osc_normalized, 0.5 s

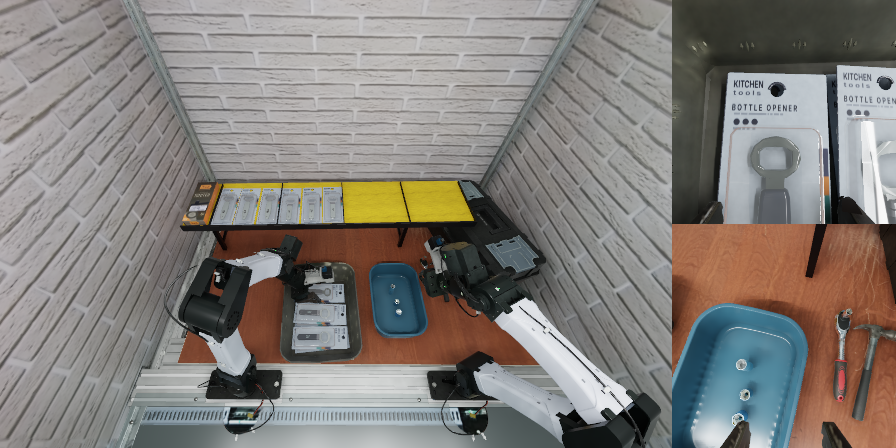R 248 -208 197, 61 16 -78, 27 -96 1, 42. L 270 116 36, -2 -58 -81, -100 0 3, 60. Camera -124 61 886, 63 -1 -78, 0 -100 1

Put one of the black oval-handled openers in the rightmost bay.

[0.000, 0.000, 0.000, 0.000, 0.000, 0.000, 0.03, -0.004, -0.003, 0.002, 0.000, 0.000, 0.000, -0.36]
